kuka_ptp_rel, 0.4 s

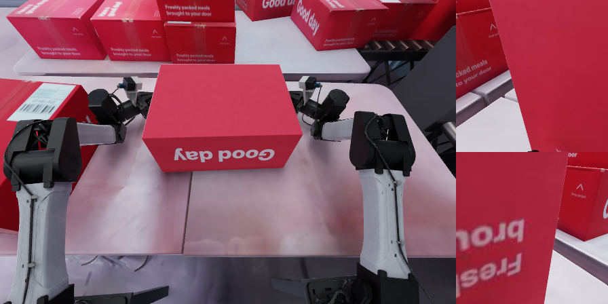R joints -9 156 102 60 -60 -2, 628 -260 87, 63 78 6, 77 -63 13, 0. L joints 3 156 104 56 56 6, 634 204 85, 60 -80 4, -78 -60 -18, 0. Camera 69 -4 555, 54 -6 -84, -6 -100 3

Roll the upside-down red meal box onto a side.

R: PTP_REL {A1 0.08, A2 0.04, A3 0.33, A4 -0.06, A5 -0.31, A6 0.13}
L: PTP_REL {A1 0.00, A2 0.05, A3 -0.01, A4 0.11, A5 0.01, A6 0.00}
